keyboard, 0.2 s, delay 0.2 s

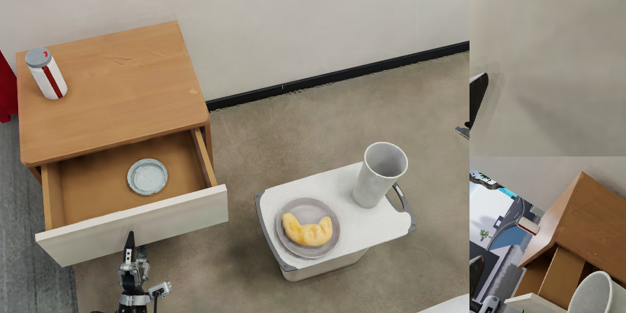R 423 668 496, -87 0 49, 28 82 50, 101. L -206 873 370, 4 -40 91, 2 92 40, 101. Camera 1134, 0 84 54, 100 0 0

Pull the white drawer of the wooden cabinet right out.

L> d2 s7 x2
